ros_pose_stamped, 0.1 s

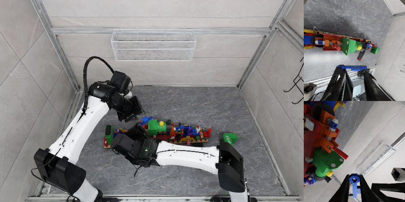R 283 116 224, 93 3 -38, 29 59 75, 22. L 304 111 281, 20 -51 -84, 23 -81 54, 39. Camera -120 65 888, 64 -1 -77, 0 -100 1
right_pose: {position: {x: 0.2829, y: 0.1158, z: 0.2235}, orientation: {x: 0.367, y: 0.744, z: 0.262, w: 0.494}}
right_gripper: {position: 0.0217}
left_pose: {position: {x: 0.3041, y: 0.1109, z: 0.2808}, orientation: {x: 0.948, y: 0.142, z: 0.064, w: 0.276}}
left_gripper: {position: 0.0386}

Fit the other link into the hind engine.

right_gripper: {position: 0.0115}
left_pose: {position: {x: 0.3107, y: 0.1023, z: 0.2735}, orientation: {x: 0.946, y: 0.147, z: 0.078, w: 0.280}}
left_gripper: {position: 0.0393}
